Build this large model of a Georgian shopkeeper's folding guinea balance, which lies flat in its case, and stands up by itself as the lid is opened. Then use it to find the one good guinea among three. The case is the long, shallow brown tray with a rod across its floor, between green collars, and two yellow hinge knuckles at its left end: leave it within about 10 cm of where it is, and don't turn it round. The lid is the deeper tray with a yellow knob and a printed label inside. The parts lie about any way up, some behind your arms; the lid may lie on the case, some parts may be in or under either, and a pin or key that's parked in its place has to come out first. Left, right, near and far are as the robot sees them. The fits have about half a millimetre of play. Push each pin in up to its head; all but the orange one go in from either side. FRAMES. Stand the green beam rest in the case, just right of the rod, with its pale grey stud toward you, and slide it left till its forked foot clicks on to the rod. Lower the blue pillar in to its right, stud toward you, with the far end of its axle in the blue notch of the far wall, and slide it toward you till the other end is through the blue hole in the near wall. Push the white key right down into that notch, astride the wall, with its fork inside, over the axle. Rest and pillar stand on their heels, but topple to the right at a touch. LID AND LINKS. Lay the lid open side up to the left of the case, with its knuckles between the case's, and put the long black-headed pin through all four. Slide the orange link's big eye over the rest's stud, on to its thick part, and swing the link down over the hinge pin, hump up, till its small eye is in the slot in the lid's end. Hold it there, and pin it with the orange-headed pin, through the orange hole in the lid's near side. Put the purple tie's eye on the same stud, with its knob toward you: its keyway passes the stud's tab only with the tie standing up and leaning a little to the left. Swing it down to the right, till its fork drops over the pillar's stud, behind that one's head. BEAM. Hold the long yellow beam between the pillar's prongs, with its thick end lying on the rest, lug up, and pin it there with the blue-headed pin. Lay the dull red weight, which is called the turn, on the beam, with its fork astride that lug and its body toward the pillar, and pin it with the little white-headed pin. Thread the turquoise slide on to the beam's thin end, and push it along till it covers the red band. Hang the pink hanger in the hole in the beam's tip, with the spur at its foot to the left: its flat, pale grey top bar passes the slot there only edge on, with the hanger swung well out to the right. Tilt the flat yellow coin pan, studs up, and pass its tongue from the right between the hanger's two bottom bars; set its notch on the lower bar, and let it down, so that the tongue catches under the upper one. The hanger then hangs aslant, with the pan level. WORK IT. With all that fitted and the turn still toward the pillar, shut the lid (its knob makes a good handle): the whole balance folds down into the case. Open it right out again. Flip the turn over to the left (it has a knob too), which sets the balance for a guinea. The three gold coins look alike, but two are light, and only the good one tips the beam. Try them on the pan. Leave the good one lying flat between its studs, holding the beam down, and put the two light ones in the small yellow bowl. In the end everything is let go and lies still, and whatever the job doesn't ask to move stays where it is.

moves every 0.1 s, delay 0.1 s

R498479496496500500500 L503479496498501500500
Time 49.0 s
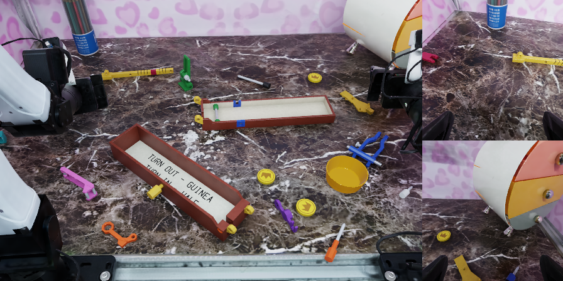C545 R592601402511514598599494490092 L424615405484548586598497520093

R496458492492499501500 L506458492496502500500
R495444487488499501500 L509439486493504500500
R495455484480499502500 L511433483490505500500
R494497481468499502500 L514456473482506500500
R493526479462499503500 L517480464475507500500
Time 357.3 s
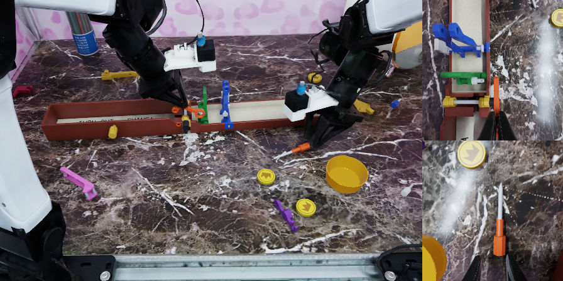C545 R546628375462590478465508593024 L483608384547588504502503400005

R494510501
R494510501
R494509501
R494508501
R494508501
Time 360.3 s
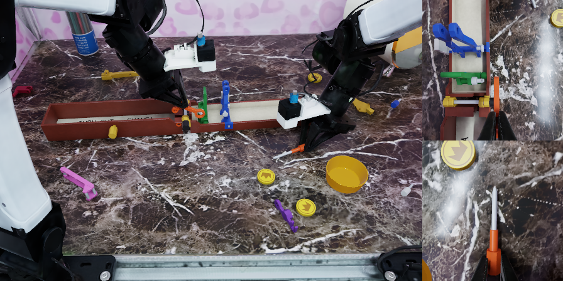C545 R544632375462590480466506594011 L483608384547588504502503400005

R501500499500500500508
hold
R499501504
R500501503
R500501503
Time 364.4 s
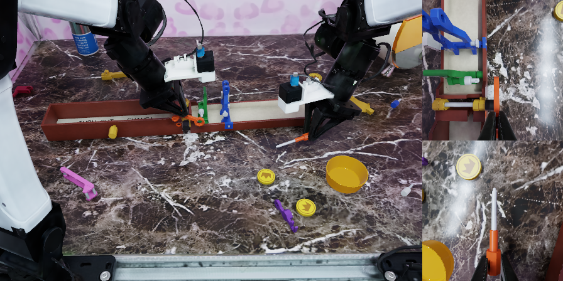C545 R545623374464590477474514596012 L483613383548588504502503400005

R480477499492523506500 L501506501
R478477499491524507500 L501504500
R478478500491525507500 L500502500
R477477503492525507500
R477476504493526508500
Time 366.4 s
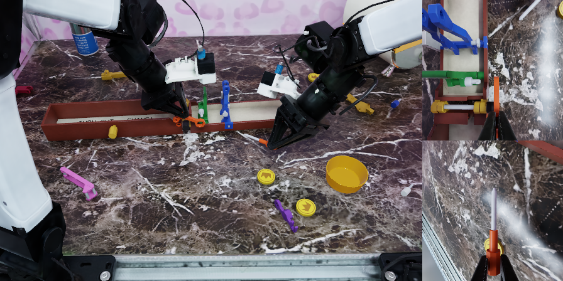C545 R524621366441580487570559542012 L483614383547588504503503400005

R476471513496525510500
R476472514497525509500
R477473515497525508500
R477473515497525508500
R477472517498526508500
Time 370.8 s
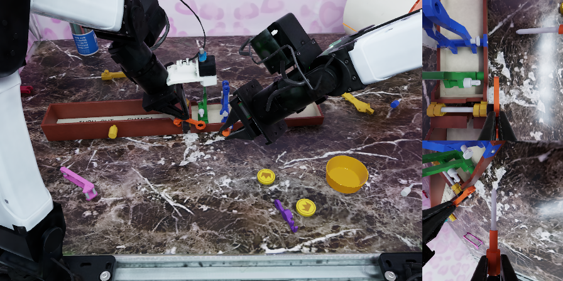C545 R502611366438575521554561442012 L484616385547588502503501400005

L501494512
L500494509
L500494507
L500494507
L500494507
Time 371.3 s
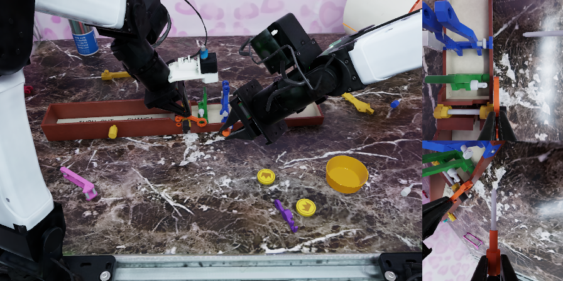C545 R502611366438575521554561442012 L484615386547588503503501400005

L500494507
L500495505
L499497503
hold
hold
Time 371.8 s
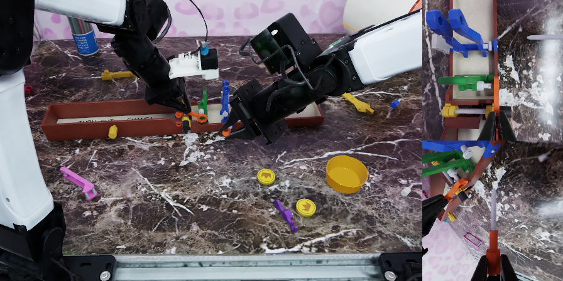C545 R502611366438575521554561442012 L484614387547588504503503400005

hold
hold
L499499501498499500500
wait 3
L500502498
L500502498
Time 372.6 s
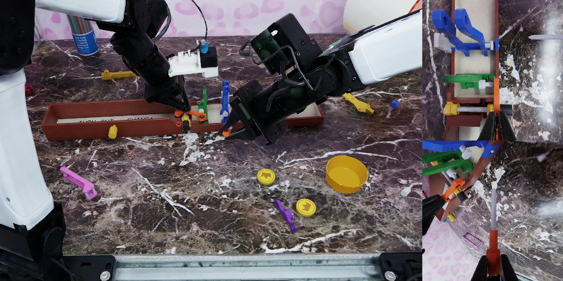C545 R502611366438575521554561442012 L484614388546589503504502400005

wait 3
L500500500
L500500501
L500500502
L501499503
L501498505
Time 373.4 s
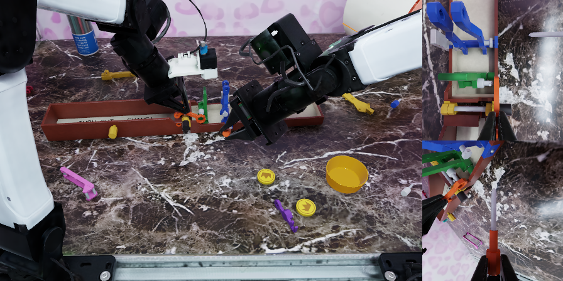C545 R502612366438575521554561442012 L484615388546589502504501400005

L501497506
L501497506
L501497505
L501498506
L501498507
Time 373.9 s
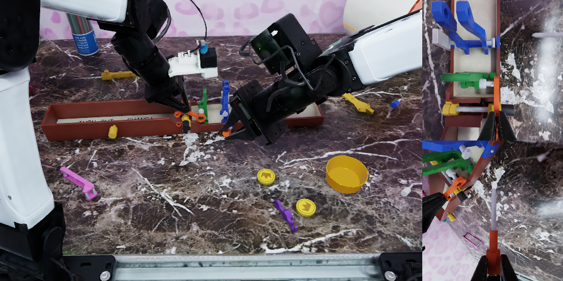C545 R502612366438575521554561442012 L484615388546589501504499400005

L501497507
L500497506
L500497505
L500497506503501499500
L500497506503501499500
L500498505
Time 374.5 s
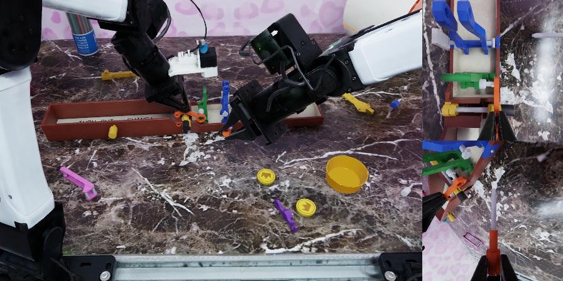C545 R502612366438575521554561442012 L484615388546589500504498400005

L500498505
L501498505
L501498505
L501498504
L501498504
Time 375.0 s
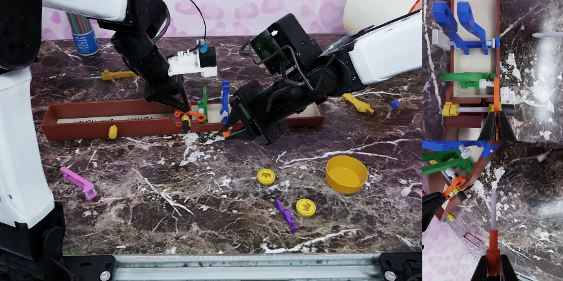C545 R502612366438575521554561442012 L484614389547588501503500400005

L501498503
L501498503
L501499503
L501499503
L501499502
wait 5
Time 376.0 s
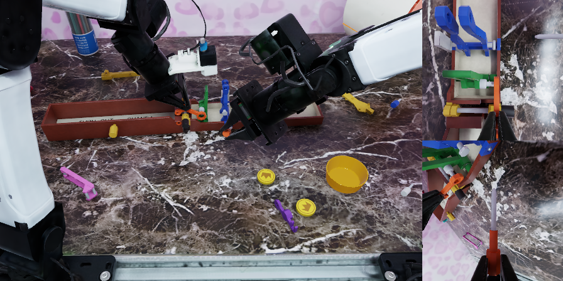C545 R502612366438575521554561442012 L484614390547588502503501400005

hold
L498501494
L498502492496500501500
L498502492496500501500
L499501490497501500500
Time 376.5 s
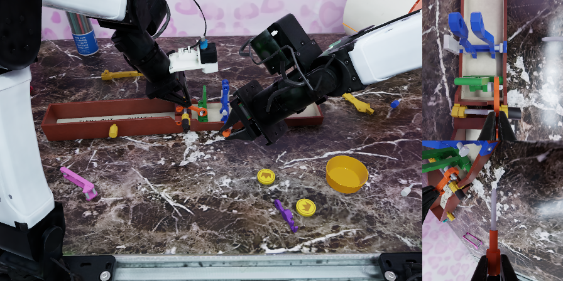C545 R502612366438575521554561442012 L484614391548588505504503400005

L501500488
L502498487
L503498486498501498500
L502498490
L501498495
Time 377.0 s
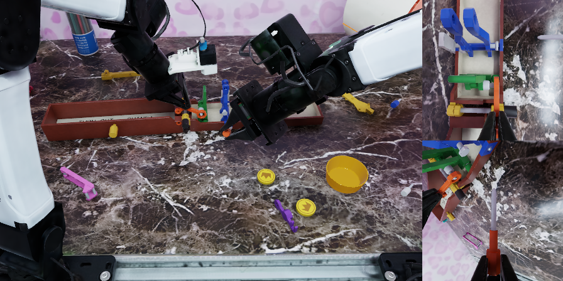C545 R502612366438575521554561442012 L484614390547588504504502400005

L502498496
L502499496
L502498496
L502498496
L502498496
L502498496
L502498496
L502499497
L501499498
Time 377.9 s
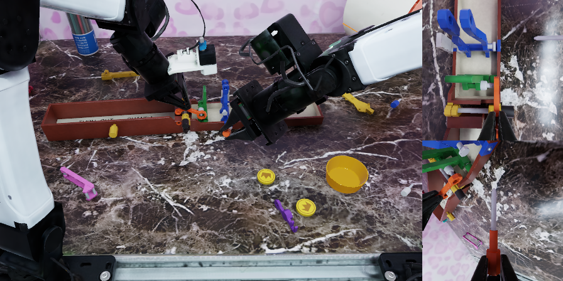C545 R502612366438575521554561442012 L484614389548587502503501400005

hold
hold
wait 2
L500500498500501502500
L500501497500501503500
L500501498
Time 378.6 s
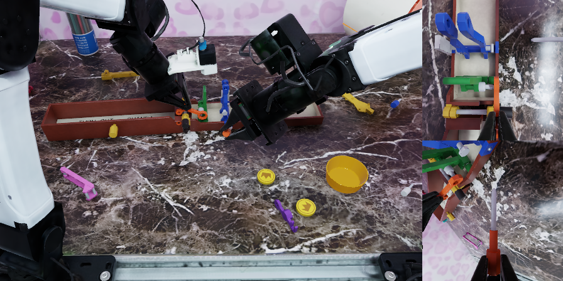C545 R502612366438575521554561442012 L484614389549587501503500400005

hold
hold
hold
hold
hold
hold
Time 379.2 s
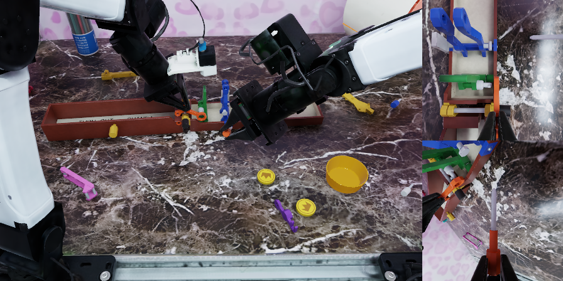C545 R502612366438575521554561442011 L484614389548588501503500400005

hold
L501499501
L501498501
L501498501
L501498501
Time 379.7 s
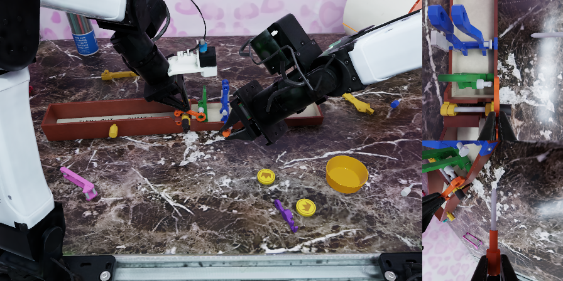C545 R502612366438575521554561442011 L484614389547588502503501400005

hold
hold
hold
L500499500
L499499501
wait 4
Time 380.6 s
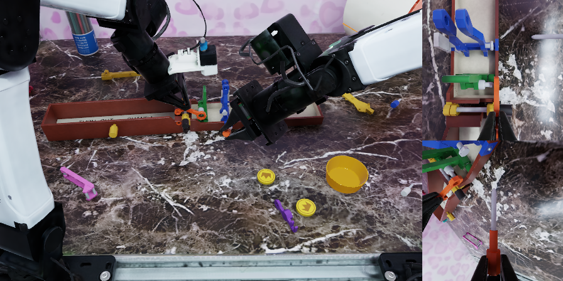C545 R502612366438575521554561442011 L484614389547588502502501400005

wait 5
L501501500
L501502501
L500502503
L500501504
L500502505
L500504504
L500505505
L500506506
L500507507
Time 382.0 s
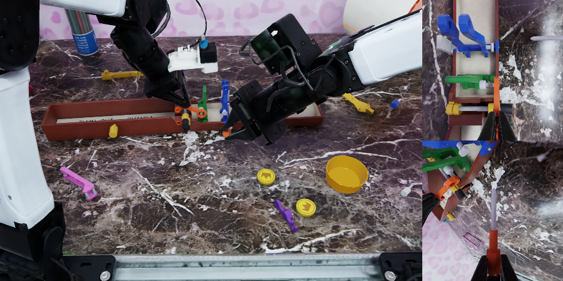C545 R502612366438575521554561442011 L484612389547588502501501400005

L500508507
L500508506
L499508506
L499508506
L500506506
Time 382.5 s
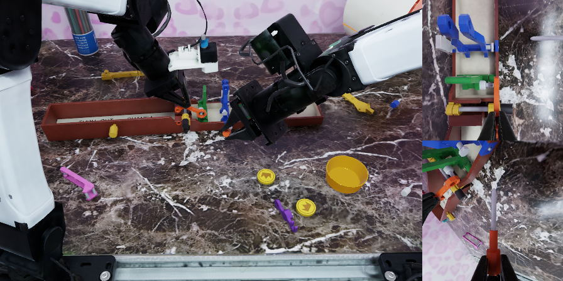C545 R502612366438575521554561442011 L484613390546589501501500400005

L500503504
hold
hold
hold
hold
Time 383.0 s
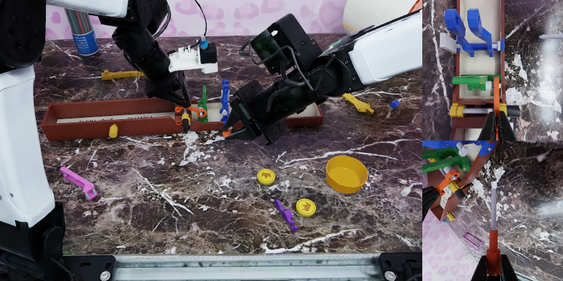C545 R502612366438575521554561442011 L484614391547588502502501400005

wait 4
L499501500
L498502502500499499500
L498502502
L499502501
L500502500
L501502499
L500503499
L500503499
L500503499
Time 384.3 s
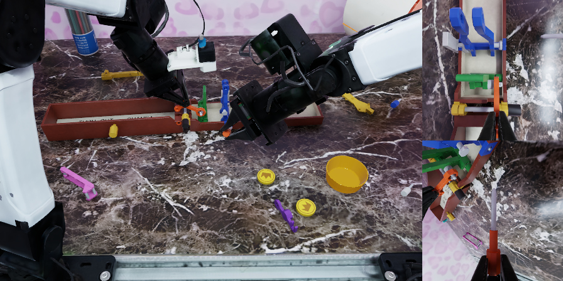C545 R502612366438575521554561442011 L483614392548588502503501400005

L500503498
L500503498
L500503498
L500502498
hold
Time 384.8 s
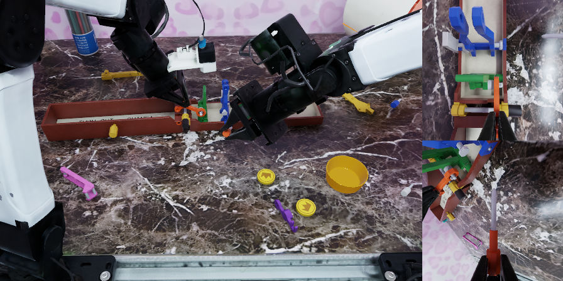C545 R502612366438575521554561442012 L483614392548588502503501400005

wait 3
L500500501
L500500502
L500500503
L500498504
L500497505
L500497507
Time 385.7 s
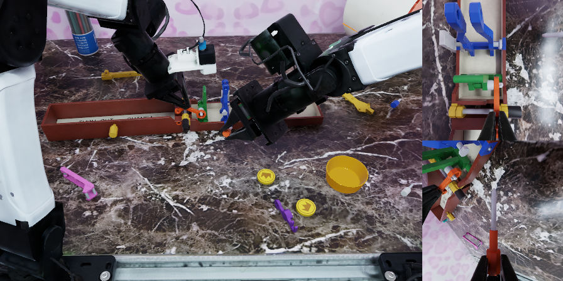C545 R502612366438575521554561442012 L484615392548588502503500400005

L500496508
L499496508
L498497508
L498497508
L498497507
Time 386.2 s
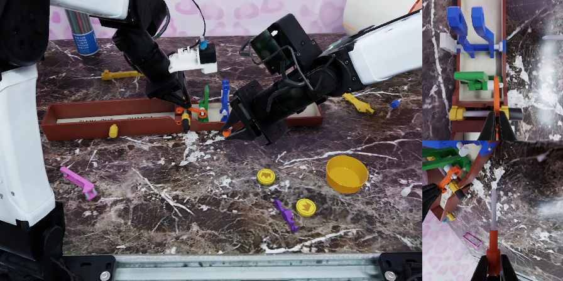C545 R502612366438575521554561442012 L484615392549587500502499400005

L497497507
L497497507
L497497507
L497497507
L497497506
L497498505
L498498505
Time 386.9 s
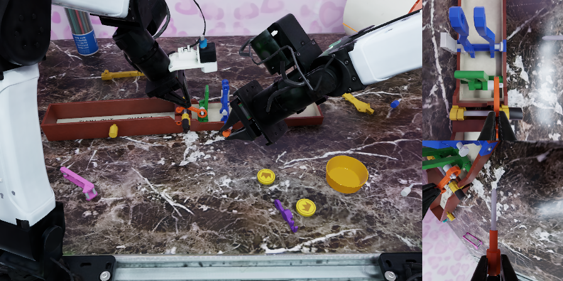C545 R502612366438575521554561442012 L484615392548588500502498400005

L498498505
L499498505
L499498505
L500498505
L500498504
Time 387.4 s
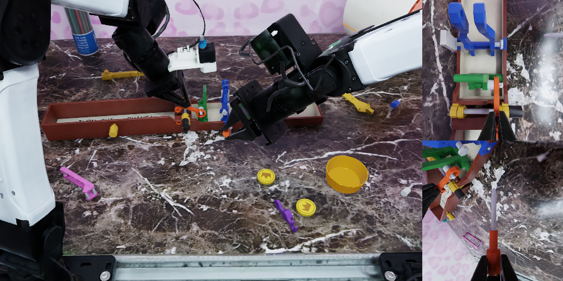C545 R502612366438575521554561442012 L483615393547588500502499400005

L501498504
L501498503
L501498503
L501498503
L501498503
L501498502
L501499501
hold
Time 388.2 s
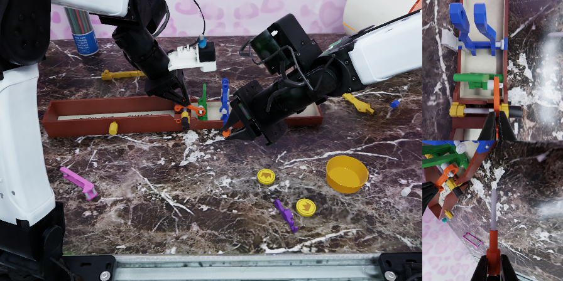C545 R502612366438575521554561442012 L483615394547588501503500400005

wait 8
L500498499500502499500
L500497499500503499500
L500497499
L501497499
L500499498
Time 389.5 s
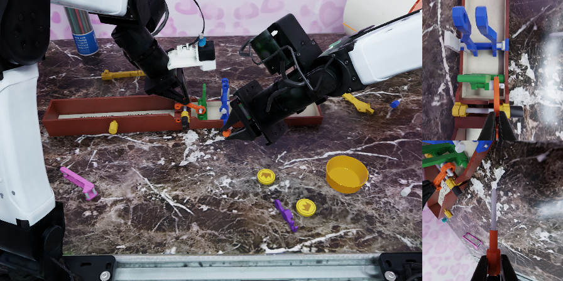C545 R502612366438575521554561442012 L483614395548588503502503400005

L501500495497502499500
L501500495497501499500
L501500495497501499500
L501500495497500499500
L501500495497500499500
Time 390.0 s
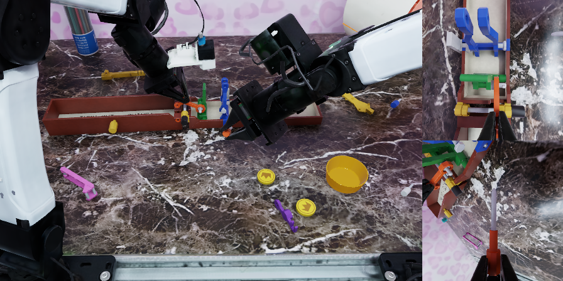C545 R502612366438575521554561442012 L483614395547588503501503400005

L501500496
L501500496
L501500496
L501500496
L501500497
L501500498
L501500498
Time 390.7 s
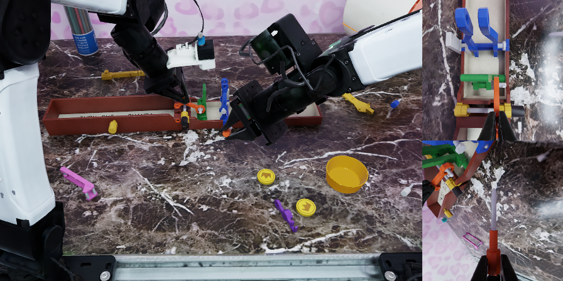C545 R502612366438575521554561442012 L483614394548588502501501400005

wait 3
L501500501
L500500502
L500501503499500500500
L499501504
L500501504
L499501503
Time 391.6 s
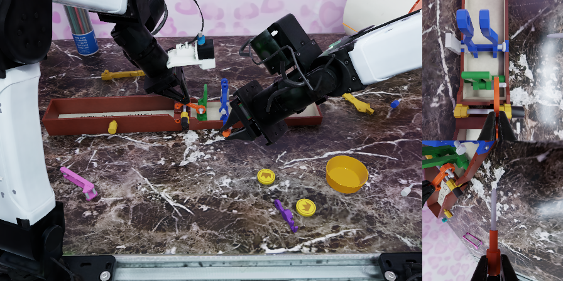C545 R502612366438575521554561442012 L483614394549587500501499400005

L499501503
L499501503
L499501503
L499501503
L499501503
L499501503
L499501503
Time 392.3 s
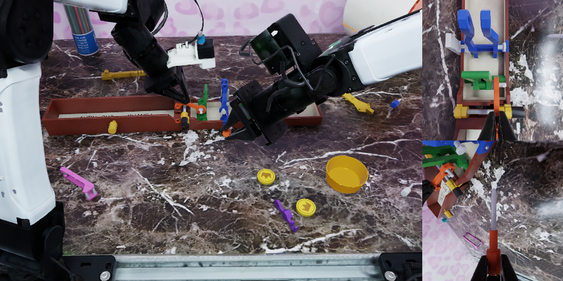C545 R502612366438575521554561442012 L483614394549587499501499400005

L499501502
L499501501
L498501501
L498501501
L499501501
L499501501
L499501501
L499501501
L499501501
hold
L500501501
L502500501
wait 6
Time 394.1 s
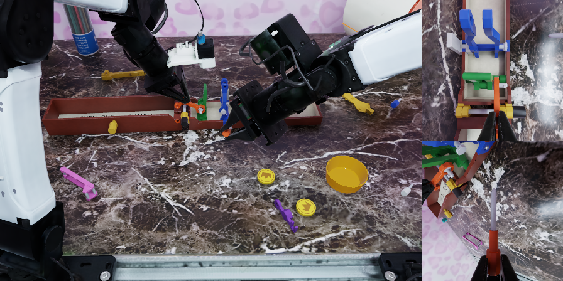C545 R502612366438575521554561442012 L483614395548588500501499400005

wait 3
L498501500501500496500
L496502501501500493500
L497504500501501490500
L496504499501501488500
L496504499501501489500
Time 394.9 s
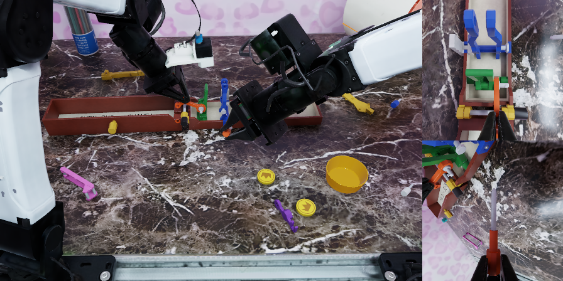C545 R502612366438575521554561442012 L483614395553585500501499400005

L497503499502501490500
L498503499502501491500
L498503498502501491500
L498504498502501492500
L498503498502501492500
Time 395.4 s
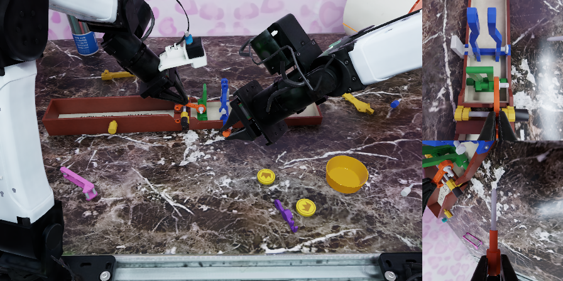C545 R502612366438575521554561442012 L483615395562579500501499400005

L497503499502501492500
L497503499502501492500
L497503499502501494500
L498502498501501495500
L499502498501501497500
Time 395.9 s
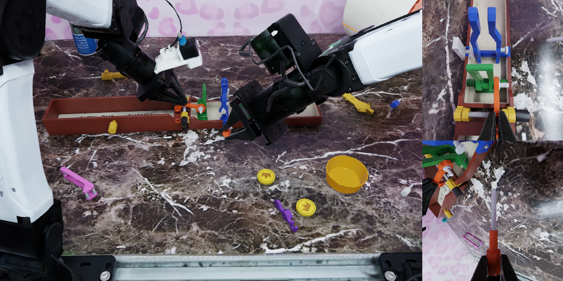C545 R502612366438575521554561442012 L482616396566575501501500400005

L499502497501501497500
L499502497501500497500
L498502497
L498501498
L498501498
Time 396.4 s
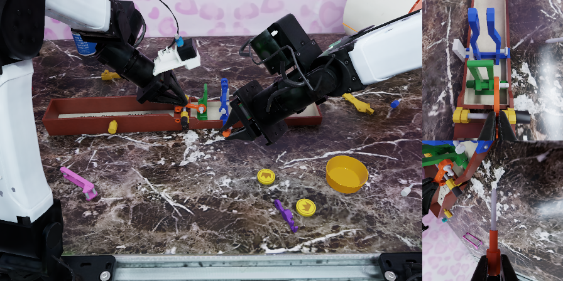C545 R502612366438575521554561442012 L482616395569572501501501400005

L499500498
L498500498
L498500498
L498500498
L498500498
L499500498
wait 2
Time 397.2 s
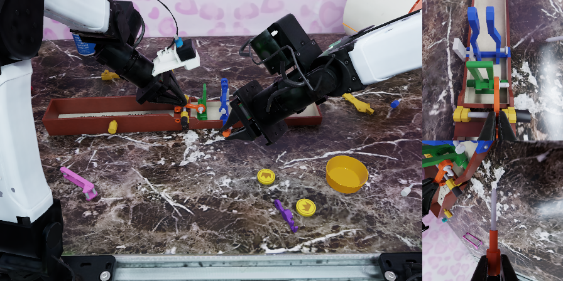C545 R502612366438575521554561442012 L482616395568573502501502400005

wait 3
L500500500499501500500
L501500501
L500501501499501498500
L500501501499501496500
L500502501500501494500
L500502501499501492500
L501503500499501491500
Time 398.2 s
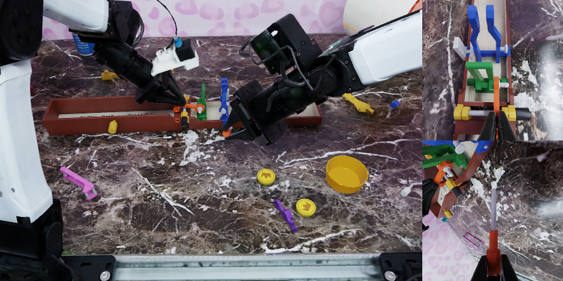C545 R502612366438575521554561442012 L481616395569572502501502400005

L502504500499501490500
L502504500499501489500
L502504500499501488500
L502504500499502488500
L502504500499502488500
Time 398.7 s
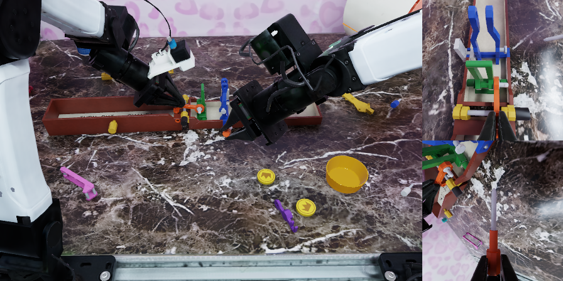C545 R502612366438575521554561442012 L481617395574568503501503400005

L502504501499502488500
L502505500499501488500
L502505500499501488500
L502504500499501488500
L502504500498501488500
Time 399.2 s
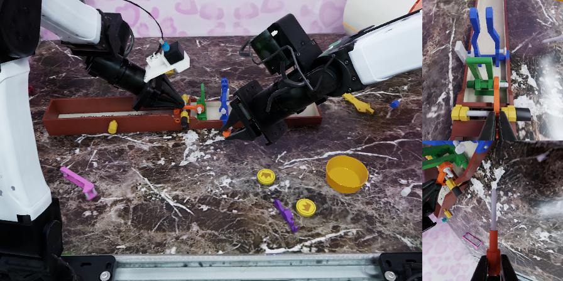C545 R502612366438575521554561442012 L481618395579561503501503400005

L502505500499501488500
L502504500499502489500
L502503500499502491500
L502503500499502493500
L503502500499501494500
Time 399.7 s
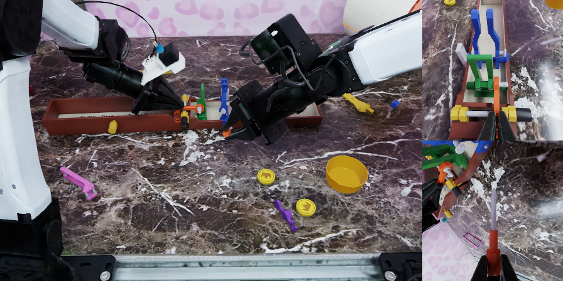C545 R502612366438575521554561442012 L481618395582557503501503400005

L503502500498501494500
L502502500498501495500
L502501499499501497500
hold
hold
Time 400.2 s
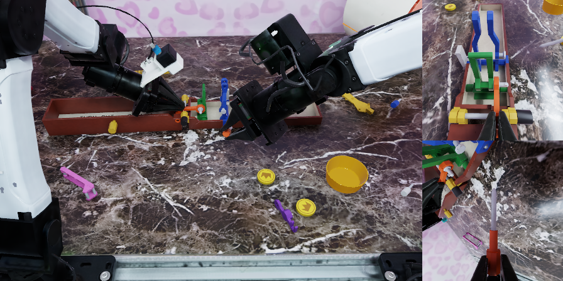C545 R502612366438575521554561442012 L481619395585552501501502400005

hold
R494483501504498498500
R489467502508495495500
R483457504513493492500
R479456503517491490500
R483475501517491487500
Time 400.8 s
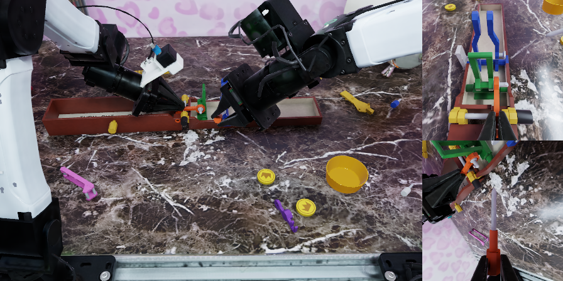C545 R496599367438574525558565452012 L481619395585552501501502400005

R486492502517491484500
R486510504518491482500
R485517505519491482500
R482524506520491484500
R480527509522491486500
